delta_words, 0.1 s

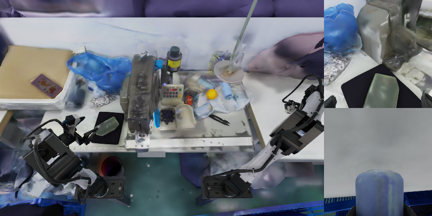R 644 815 372, 25 94 -24, 96 -20 21, 45. L -349 784 396, 63 24 74, 77 -1 -64, 91. Camera 930, -1 85 52, 100 1 0

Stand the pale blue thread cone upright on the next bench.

R right 35 up 8 near 10 tipnear 8 ccw 7 tipright 1 close 13 L right 0 tipaway 0 open 1
